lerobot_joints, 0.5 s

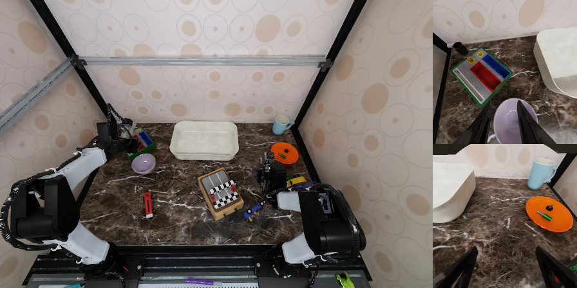R joints 3 91 25 36 4 -2, 389 -301 71, 87 -4 -50, -1 -100 6, 92. L joints 5 99 69 -14 9 10, 478 318 157, 73 -10 -68, -15 -99 -2, 39. Camera -58 -53 795, 64 -2 -77, -1 -100 1
{"right_j1.pos": 3.4, "right_j2.pos": 90.8, "right_j3.pos": 25.3, "right_j4.pos": 35.6, "right_j5.pos": 4.0, "right_j6.pos": -1.9, "right_grip.pos": 100, "left_j1.pos": 5.1, "left_j2.pos": 98.5, "left_j3.pos": 69.1, "left_j4.pos": -13.9, "left_j5.pos": 8.6, "left_j6.pos": 10.2, "left_grip.pos": 43}

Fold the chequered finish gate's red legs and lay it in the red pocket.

{"right_j1.pos": 3.4, "right_j2.pos": 90.8, "right_j3.pos": 25.3, "right_j4.pos": 35.6, "right_j5.pos": 4.0, "right_j6.pos": -1.9, "right_grip.pos": 100, "left_j1.pos": -4.0, "left_j2.pos": 86.6, "left_j3.pos": 62.1, "left_j4.pos": -20.6, "left_j5.pos": 10.1, "left_j6.pos": 13.6, "left_grip.pos": 43}
